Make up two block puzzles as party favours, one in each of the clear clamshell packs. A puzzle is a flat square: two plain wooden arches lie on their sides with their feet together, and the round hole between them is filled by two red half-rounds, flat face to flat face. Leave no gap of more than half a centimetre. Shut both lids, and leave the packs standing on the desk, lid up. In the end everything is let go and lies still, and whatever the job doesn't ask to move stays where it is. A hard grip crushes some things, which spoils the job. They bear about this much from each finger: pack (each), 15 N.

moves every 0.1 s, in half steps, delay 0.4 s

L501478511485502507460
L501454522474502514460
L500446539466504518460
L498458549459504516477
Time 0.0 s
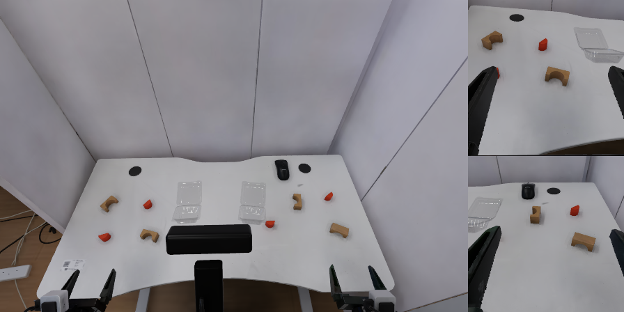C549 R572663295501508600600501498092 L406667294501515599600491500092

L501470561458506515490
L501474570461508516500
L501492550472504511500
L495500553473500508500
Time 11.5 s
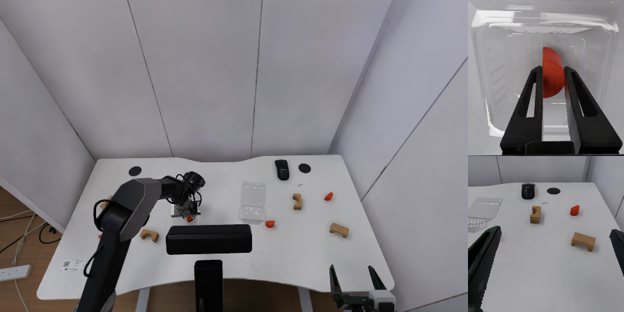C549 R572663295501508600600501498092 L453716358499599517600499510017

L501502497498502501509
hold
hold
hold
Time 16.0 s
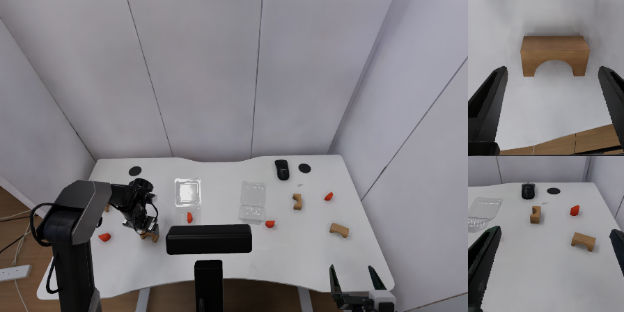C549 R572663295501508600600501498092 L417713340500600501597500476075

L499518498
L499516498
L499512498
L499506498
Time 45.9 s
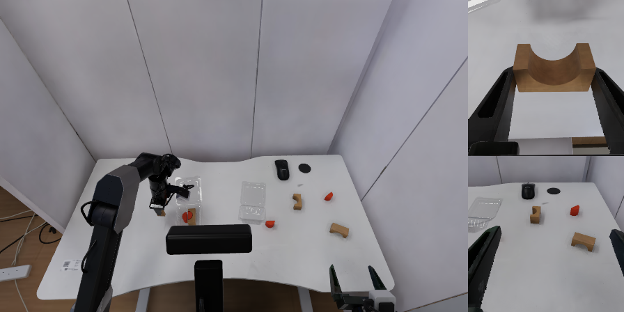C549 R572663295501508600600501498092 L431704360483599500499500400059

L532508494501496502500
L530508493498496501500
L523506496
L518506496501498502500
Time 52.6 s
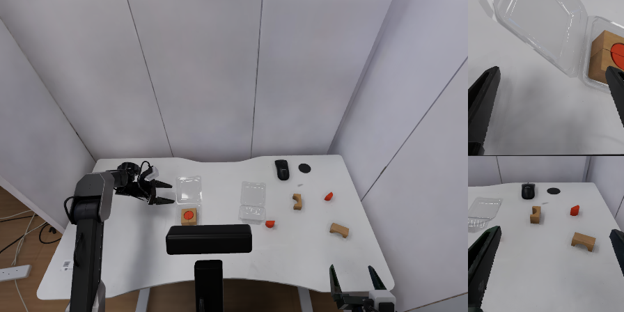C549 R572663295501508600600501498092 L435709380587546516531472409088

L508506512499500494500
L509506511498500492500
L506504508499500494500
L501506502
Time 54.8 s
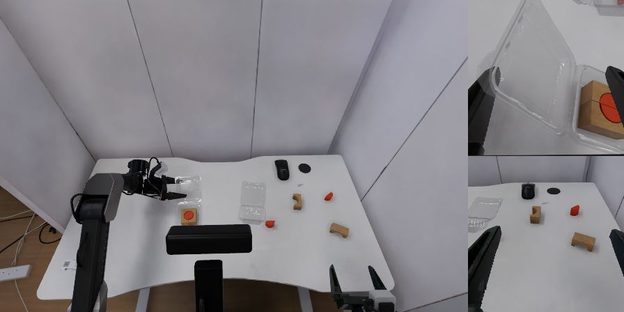C549 R572663295501508600600501498092 L447701380592535517529467410088

L509466452501500511500
L508472450502500510500
L507480448505502506500
L506488447506504504500
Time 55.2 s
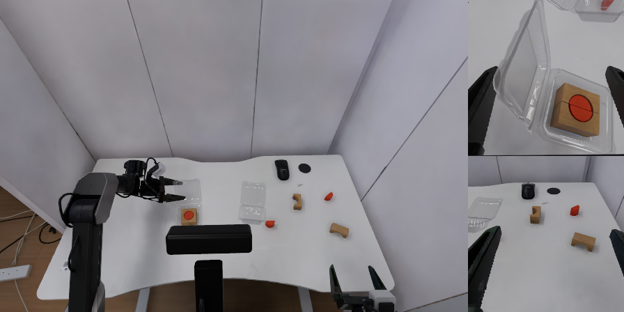C549 R572663295501508600600501498092 L448695373591538517530468410088

L505498447506504504500
L505506447508502503500
L505514449508502503500
L505518449506504504500
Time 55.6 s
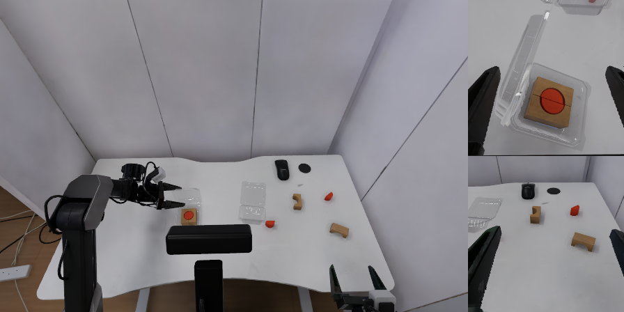C549 R572663295501508600600501498092 L450692363589542516530470409088

L505524454502502508500
L504530456498500510500
L505534463498500510500
L504534470498500510500
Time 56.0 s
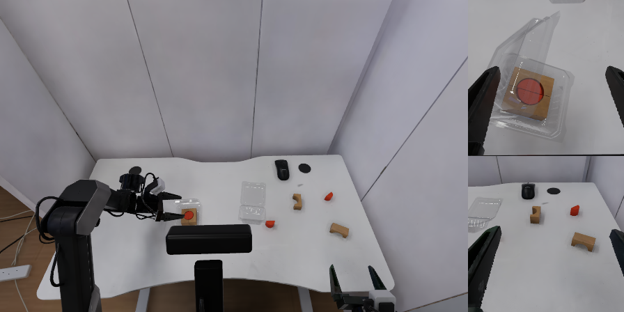C549 R572663295501508600600501498092 L451694353589542517529476407088

L504530476497500508500
L502526481
L501524484
L500522487
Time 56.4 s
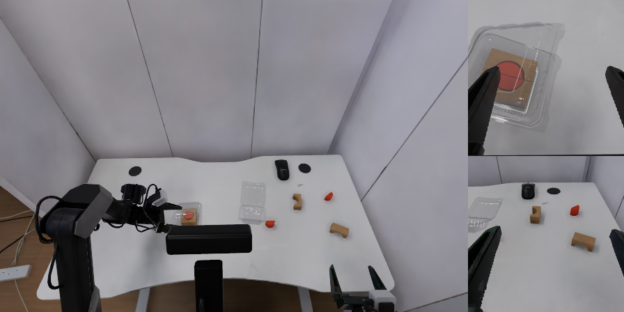C549 R572663295501508600600501498092 L451700346586548517530478407088

L500518491
L501516493
L499518494
L499518494
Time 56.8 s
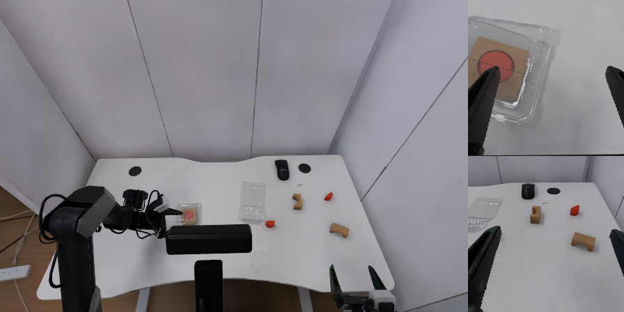C549 R572663295501508600600501498092 L452704344586549516530478407088

L500516496
L499510498
L499506498
L499504498
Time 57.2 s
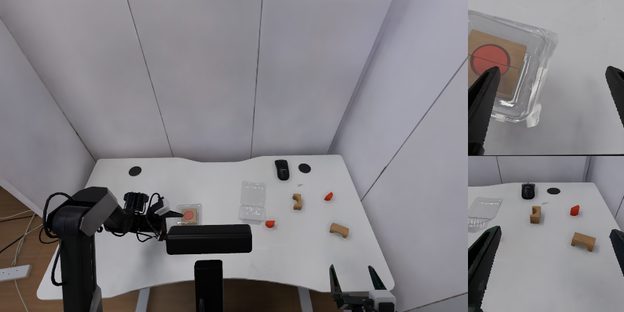C549 R572663295501508600600501498092 L452707343586549516530478407088

hold
hold
hold
hold
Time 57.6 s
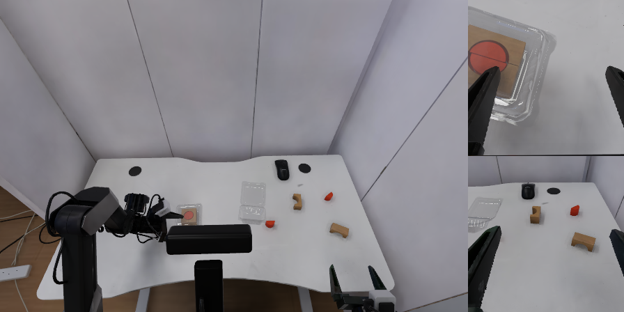C549 R572663295501508600600501498092 L452708343585549516530478407088

hold
R500488509485500500484 L500490500
R501474517470500503484 L500478500
R502466528461500502491 L492452502
R500466533461500502500 L484432503
R501476535466500502500 L469422505506500499500
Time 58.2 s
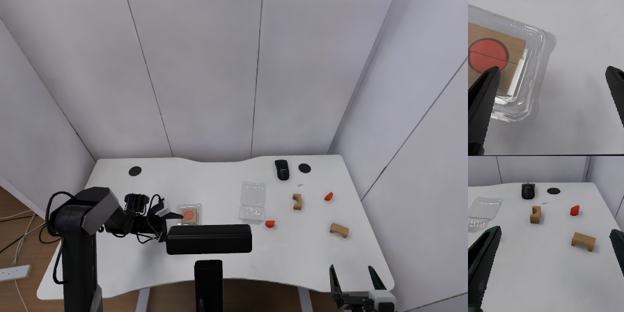C549 R572663295501512599600501499085 L451708342585550516531477408088

R502482534472500502500 L455424503506498499500
R501488530474500501500 L451432503
R499488540470498503500 L469456505
R499490551464500503500 L486478508
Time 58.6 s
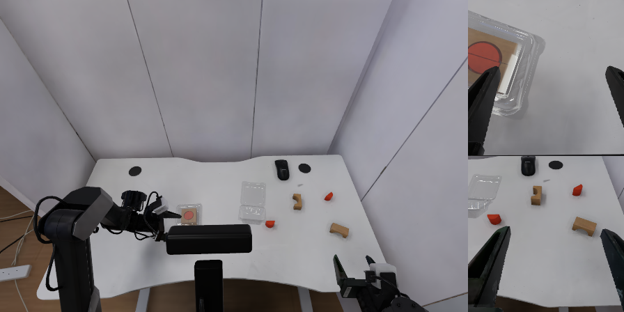C549 R572656301501536593600502498076 L449699340585551513530475408088

R508496560461504502500 L497492503
R505500564461502502500 L499494503
R508510565461506502500 L499496503
R510516566461506502500 L501496502
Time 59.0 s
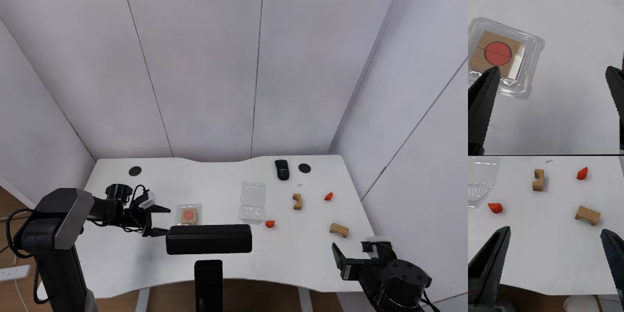C549 R572654309501555584600503497076 L443691341585551516531477408088

R514524564461506502500
R517530565464508503500
R522538563464510503500
R525544559464510503500
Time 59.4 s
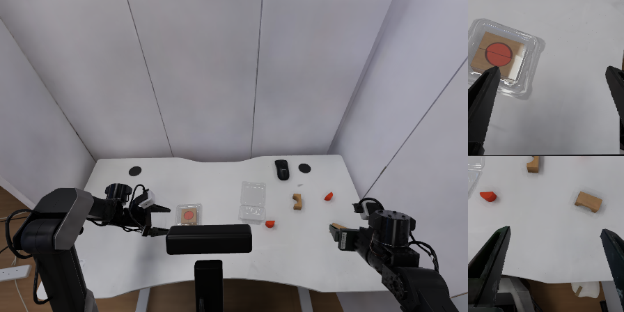C549 R573656321501575566600504494076 L443691341585551516531477408088

R516530539477506504500
R516532535477506504500
R521540537473508504500
R520538535477508504500
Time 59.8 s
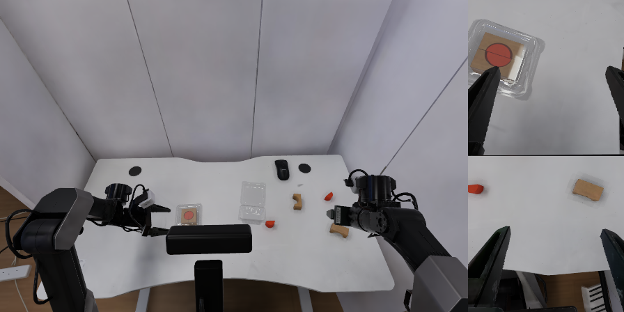C549 R577663333503589546599503487076 L443691341585551516531477408088

R522546529476508505500
R526548532476510505500
R522546529478508506500
R522552523477508506500
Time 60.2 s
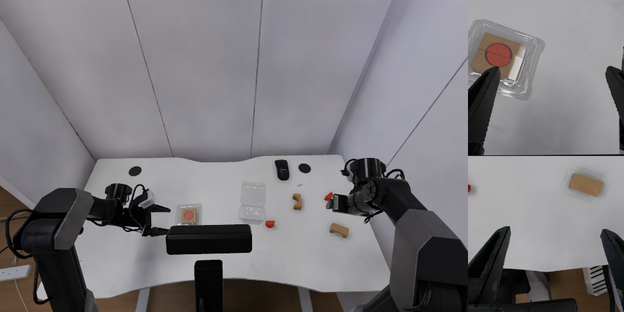C549 R580670339503595530598503483076 L443691341585551516531477408088

R526556523477510506500
R525554521478508506500
R526560513476508505500
R527562512477510506500
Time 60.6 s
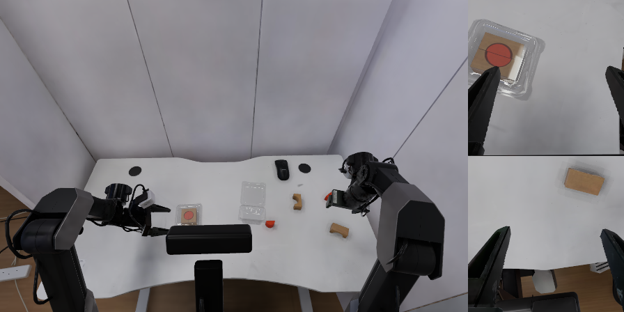C549 R585678344501599516597503477076 L443691341585551516531477408088

R527558512478510506500
R527564505477510506500
R525564502477510506500
R524562500479510507500
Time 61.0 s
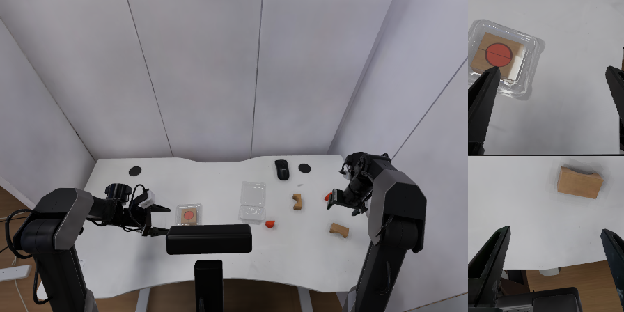C549 R590690348498600500596502471076 L443691341585551516531477408088

R515540500486506504500
R513530499490506502500
R512526497491506504500
R513530494491506504500
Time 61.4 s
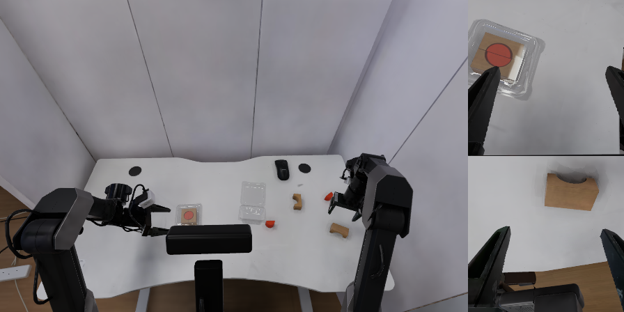C549 R595702348493599484594501465076 L443691341585551516531477408088

R510530493491504504500
R507522497493502503500
R506516499495504502500
R505514498495504502500
